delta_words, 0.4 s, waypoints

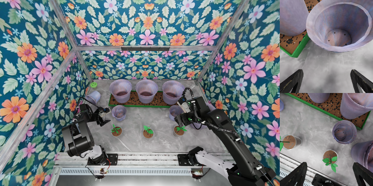R 267 642 311, -20 87 44, 91 -1 42, 90. L -263 823 407, 56 69 46, 46 20 -86, 91. Camera 890, 0 79 62, 100 0 0

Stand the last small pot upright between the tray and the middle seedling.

R right 0 tipaway 0 open 1 L left 6 down 1 away 6 tipaway 1 tipleft 1
